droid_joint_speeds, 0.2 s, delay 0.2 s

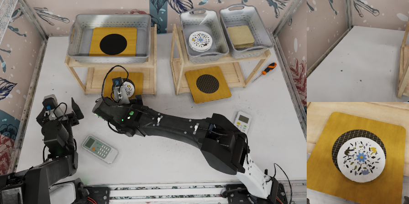R joints 65 133 107 -29 39 40, 336 160 87, 75 14 -64, 20 -98 2, 92. L joints 10 74 4 58 -9 0, 312 389 109, 92 33 -21, 33 -94 -4, 93. Camera -23 50 808, 44 -1 -90, -2 -100 0

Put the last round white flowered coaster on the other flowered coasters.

[-0.03, 0.07, 0.03, 0.06, -0.02, -0.03, 0.01, 0.00, 0.00, 0.00, 0.00, 0.00, 0.00, 0.00]
